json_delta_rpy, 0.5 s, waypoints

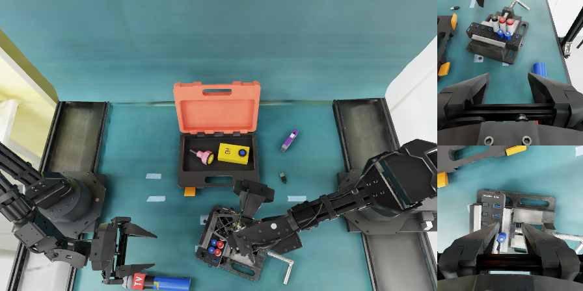R -86 -51 122, 29 -2 -96, -25 -97 -6, 33. L -149 177 128, 1 -85 -53, -100 0 -2, 60. Camera -202 -7 873, 42 1 -91, 0 -100 -2

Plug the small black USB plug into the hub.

{"right": {"position": {"x": 88.6, "y": -118.0, "z": -45.4}, "rotation": {"roll": -4.3, "pitch": -24.9, "yaw": 26.3}, "grip": 0.44}, "left": {"position": {"x": -0.1, "y": 0.0, "z": 0.2}, "rotation": {"roll": 0.0, "pitch": 0.1, "yaw": -0.1}, "grip": 0.80}}
